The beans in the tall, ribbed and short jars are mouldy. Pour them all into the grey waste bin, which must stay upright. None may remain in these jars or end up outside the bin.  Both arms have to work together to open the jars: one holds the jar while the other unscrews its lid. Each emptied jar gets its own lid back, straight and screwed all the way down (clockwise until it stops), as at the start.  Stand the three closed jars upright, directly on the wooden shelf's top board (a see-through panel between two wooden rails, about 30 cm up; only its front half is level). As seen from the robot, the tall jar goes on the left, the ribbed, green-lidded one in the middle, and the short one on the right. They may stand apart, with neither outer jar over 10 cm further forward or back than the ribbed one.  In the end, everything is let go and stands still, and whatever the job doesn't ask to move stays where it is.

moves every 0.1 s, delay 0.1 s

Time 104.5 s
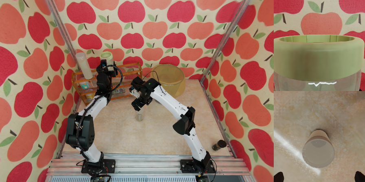C550 R506680366485597517570498571095 L453625416493475597600501507079

R505502492496499498500 L492497502502497499490
R504501493496499499500 L492498502502497499490
R504501494496499499500 L492499502502497500490
R504502494496499499500 L492500502501497500490
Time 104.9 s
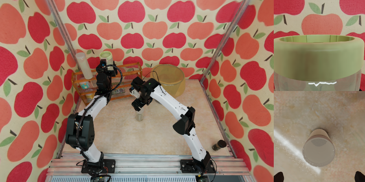C550 R506680365486598516570499571095 L453624416493474596600501507079

R504501494496499499500 L492500502501497500490
R503501494496499499500 L492501502501497500490
R504501494496499499500 L492501502501497500490
R503501495497499499500 L492501502501497500490
R503502495497499499500 L492501502501497500490
R503502495497499499500 L492501502501497500490
R504502494496499499500 L493501502
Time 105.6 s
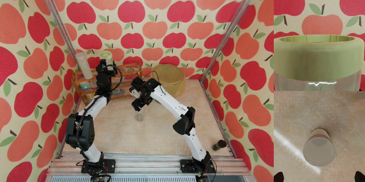C550 R506680365486598516570499572095 L452624416493474596600500508079

R504502494496500499500 L495501501
R504502495496500499500 L497500501
R504502494496500499500 L498500500
R504502495496500499500
R504502495497500499500
R504502495497500499500
R504502494496500499500
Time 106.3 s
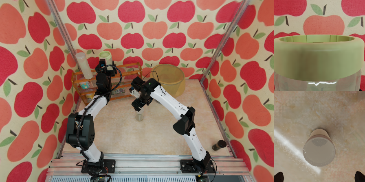C550 R506680365486598515570499572095 L451624417492473596600500508079

R503500495497500499500
R503499495
R503499495
R503499496
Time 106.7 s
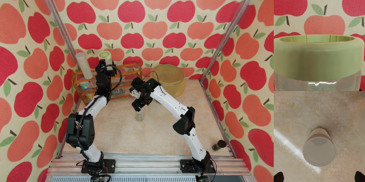C550 R506681365486598515570499572095 L451624417491473596600500509079

R503500496
R503500496
R503501496497500499500
R503501495497500499500
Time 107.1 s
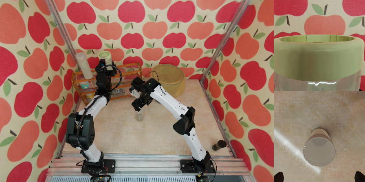C550 R506680365486598516570499572095 L451624417491473596600500509079

R501507497497500499500 L501508500498500500490
R500514498497500499500 L501515500497500500490
R498524499497500499500 L502519500496500500490
R497526501 L502522500495500500490
R495514502 L503521500495500500490
R493505503501499504500 L503520500496500499490
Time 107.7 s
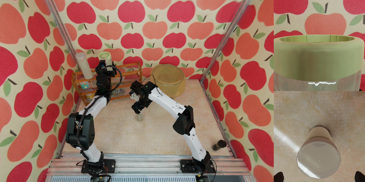C550 R507690365490599511570499572095 L451626417490474596600500510079

R494501502502499504500 L503518500496501499490
R496502500501500503500 L504518500496501500490
R497501499 L504517500496501500490
R497496499501500503500 L504516500496501499490
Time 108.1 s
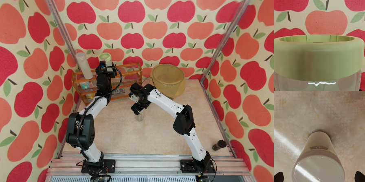C550 R505695367489599512570499572095 L450628417490475596599500511079

R498496498 L504515500496501499490
R499498497 L504514500497501499490
R499498497 L504514500497501500490
R498495498 L504514500497501500490
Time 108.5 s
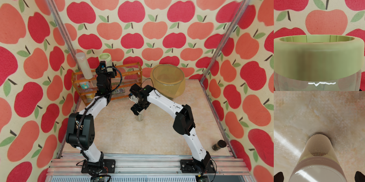C550 R505698367489599513570499572095 L450628417490475596599500511079

R499492497 L504514500497501500490
R499490496 L504514500497501499490
R500490495 L504513500497501499490
R501490495 L503511500497501499490
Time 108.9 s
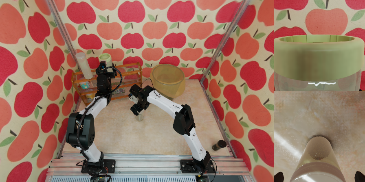C550 R504699368488598513570499572095 L450629417490476597599501511079

R501489495 L502508500
R501489495 L502508499
R501489495 L503508499
R501489495 L503508499
R501489495 L502508499
R501489495 L502508499
R501489495 L503508499
R501490495 L503508499
R501492495 L502508499
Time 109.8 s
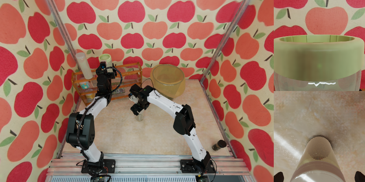C550 R504698368487598514570499572095 L450630417490476597599501511079

R501496496 L502508499
R501499497 L502508499
R501501497 L503508499
R501502497 L503508499
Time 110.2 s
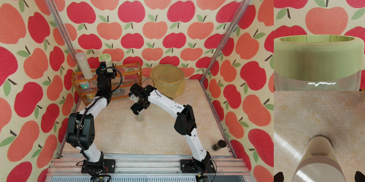C550 R504696368486598515570499572095 L450630417490476597599501511079

R500501497 L502508500
R500501497 L502508500
R500501497 L502508500497501500490
R501501498 L502507500497501500490
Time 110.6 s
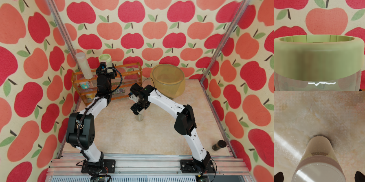C550 R504696367486598515570499572095 L450630417490475596599500511079

R501501498 L502508501497501500490
R501501498 L502508501497501500490
R500501497 L501508501497500500490
R500502497 L501508501497500500490
R500501498498500500460 L501508501497500500517
R500501498498500500460 L502508501497501500517
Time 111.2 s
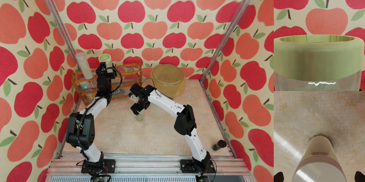C550 R504696367486598514570500572086 L450630417490475596599500511080

R500501498499500500471 L502508501496501500514
R500501498499500500486 L502511502495501500500
R500501499499500500486 L502512502494500500500
R500501498499500499486 L501513502494500500500
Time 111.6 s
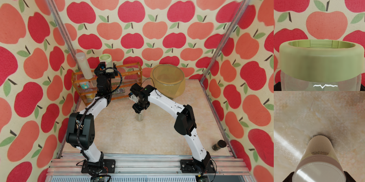C550 R504696367486598514570500572063 L450628416489473596599499511095

R500501498 L502512502494500500500
L502512502494501500500
L502513502494501501500
L502512502494501501500
L502512502494500501500
L501513502494500501500
L501513502494500501500
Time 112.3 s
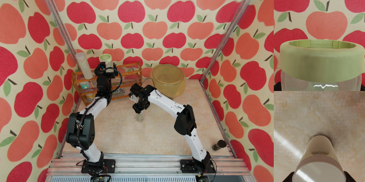C550 R505696367487598513570500572063 L450628416490473596599499511095

R499502502 L502513502494500501500
R499503502 L502513502494500501500
R499503501 L502513502494501501500
R498503501 L502512502494501501500
R499503501 L502512502494501501500
R499503501 L501513502494500501500
R499504501 L501513502494500501500
R499504501 L501513502494500501500
R499504501 L501513502494500501500
R499504501 L501512502494500501500
R499504500 L501512502494500501500
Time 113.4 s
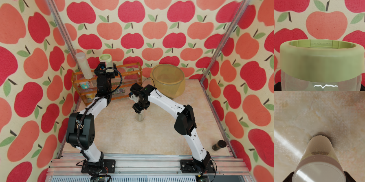C550 R504695367486598513570500572063 L450628416490473596599499511095

R499504501 L502511502495500501500
R499504501 L502510501496501500500
R500504501 L502509501496501500500
R500504501 L501509501496501500500
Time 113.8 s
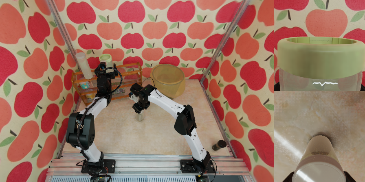C550 R504695367486598514570500572063 L450629416490475596599500511095

R500505500 L501508501496500500500
R499505500 L501508501496500500500
R500505500 L501508501496500500500
R500505500 L501507501496500500500
R500505500 L501507501496501500500
R500505500 L501507501496501501500
R500505500 L502507501497501500500
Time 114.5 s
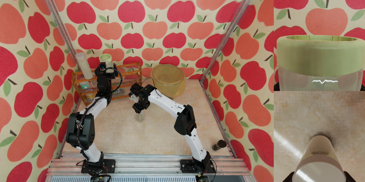C550 R504695367486598514570500572063 L450630417490475596599500511095

R500505500 L501506501497500500500
R500505500 L501506501497500500500
R500505500 L501506501497500500500
R500505500 L501506501497500500500
R500505500 L501506501497500500500
R500505500 L501506501
R500505500 L503503487
R500505500 L505500474
R501495499 L508498462497501502500
R502486498500500500490 L509493457498502503500
